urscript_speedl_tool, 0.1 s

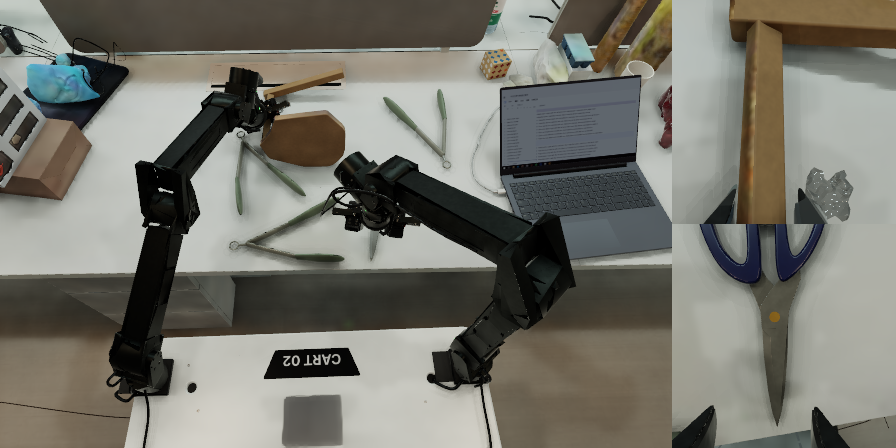R 77 764 411, 5 97 25, 99 -1 -17, 48. L -176 817 764, 23 77 59, 93 -36 10, 28. Camera 847, 0 88 48, 100 0 0

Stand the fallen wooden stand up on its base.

speedl(in_tool([0.000, 0.000, 0.000, 0.00, 0.00, 0.00]), a=5) # right
rq_move(124) # right
speedl(in_tool([0.003, -0.003, 0.000, 0.00, 0.00, 0.00]), a=5) # left
rq_move(194) # left
